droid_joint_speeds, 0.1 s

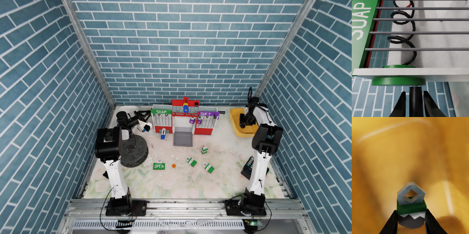R joints -15 141 126 -60 0 0, 523 -441 48, 25 -7 -97, -25 -97 0, 36. L joints 8 123 65 55 60 91, 518 227 164, 61 -79 -2, -3 0 -100, 25. Camera -126 60 893, 64 -1 -77, 0 -100 1

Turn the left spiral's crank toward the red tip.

[0.01, -0.05, -0.02, 0.03, 0.02, 0.01, 1.00, 0.00, 0.00, 0.00, 0.00, 0.00, 0.00, 0.73]
